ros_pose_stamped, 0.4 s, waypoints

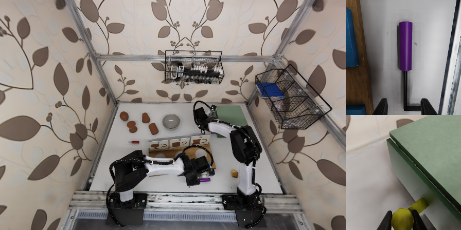R 491 -193 102, 67 -47 -57, -56 -83 1, 23. L 108 -58 51, 3 -28 -96, -100 -7 0, 38. Camera -124 55 898, 63 1 -77, 1 -100 -1
right_pose: {position: {x: 0.4911, y: -0.1930, z: 0.1016}, orientation: {x: 0.848, y: -0.261, z: 0.440, w: 0.139}}
right_gripper: {position: 0.0232}
left_pose: {position: {x: 0.1077, y: -0.0577, z: 0.0511}, orientation: {x: 0.725, y: -0.674, z: 0.106, w: 0.096}}
left_gripper: {position: 0.0382}

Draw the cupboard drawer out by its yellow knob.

right_pose: {position: {x: 0.4827, y: -0.1417, z: 0.1002}, orientation: {x: 0.846, y: -0.256, z: 0.441, w: 0.156}}
right_gripper: {position: 0.0172}
left_pose: {position: {x: 0.1068, y: -0.0627, z: 0.0172}, orientation: {x: 0.725, y: -0.674, z: 0.104, w: 0.096}}
left_gripper: {position: 0.0396}
